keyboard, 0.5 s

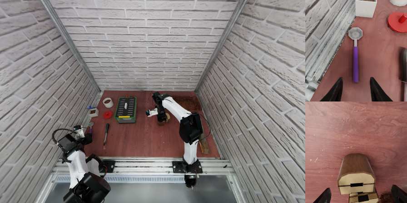R 70 701 401, -2 100 4, -15 -4 99, 95. L -498 738 244, -28 69 67, 92 -1 38, 45. Camera 810, 1 78 62, 100 -1 0

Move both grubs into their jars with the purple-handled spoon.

L> a3 f34 w3 q1
